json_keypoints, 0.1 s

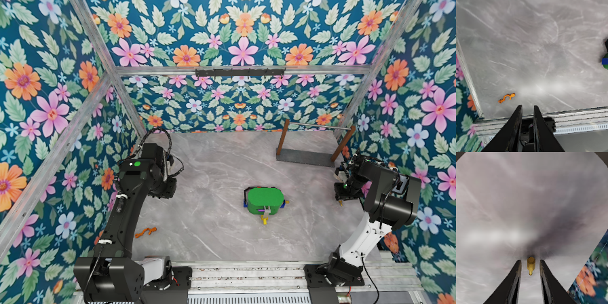R 303 -446 18, 0 -1 -100, 0 -100 1, 29. L 251 294 206, 25 -4 -97, -16 -99 0, 18. Camera -114 71 888, 63 0 -78, -2 -100 -1
{"right": {"points": [302.8, -445.2, 138.0, 303.2, -421.6, 17.8, 303.3, -470.4, 18.1]}, "left": {"points": [220.9, 299.3, 321.8, 247.9, 275.7, 205.8, 254.1, 313.0, 205.8]}}

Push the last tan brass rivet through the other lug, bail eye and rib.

{"right": {"points": [302.8, -445.1, 134.8, 302.8, -421.2, 14.7, 302.8, -470.2, 14.9]}, "left": {"points": [220.9, 299.3, 321.7, 247.7, 275.7, 205.6, 254.0, 313.1, 205.7]}}
